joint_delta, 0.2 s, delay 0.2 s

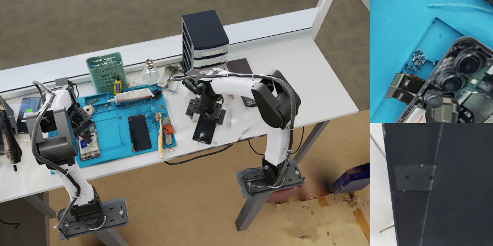R joints 33 103 67 -53 0 63, 269 -131 38, 3 3 -100, -50 -87 -4, 91. L joints 3 104 68 -54 2 -32, 318 321 36, 1 -2 -100, 57 -82 2, 42. Camera -341 85 1106, 50 -11 -86, -23 -97 0

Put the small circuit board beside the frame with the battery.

R501549484505500501501 L498537498508504503499
